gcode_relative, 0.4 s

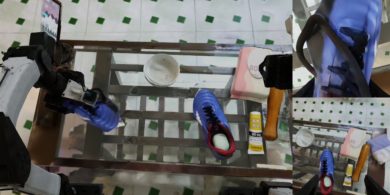R 285 -261 298, 53 13 -84, 11 -99 -9, 75. L 282 259 94, -2 -25 -97, -94 33 -6, 79. Camera 0 0 869, 35 6 -94, 2 -100 -5

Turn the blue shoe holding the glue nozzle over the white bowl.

T1 G91 G1 X7.4 Y52.1 Z-0.2 A5.3 B-6.6 C3.0 S74.3
T2 G91 G1 X11.7 Y-33.5 Z18.3 A-12.4 B0.9 C10.4 S39.4
